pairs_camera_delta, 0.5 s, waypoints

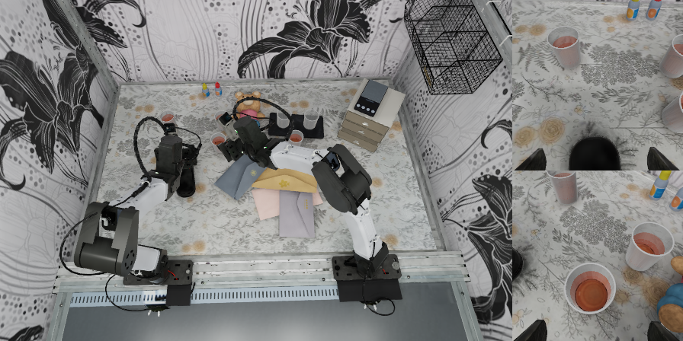R -96 -103 1068, -58 -22 78, 69 -65 33, 76. L -254 -70 1031, -9 -44 89, 99 -10 5, 75. Camera 995, 0 -46 -89

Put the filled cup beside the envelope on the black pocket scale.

R: position x=-34 y=+4 z=+52 rotation rx=-0.2 ry=+0.1 rz=-0.1 grip=-5 | L: position x=+0 y=+0 z=+0 rotation rx=+0.0 ry=+0.0 rz=-0.1 grip=+1
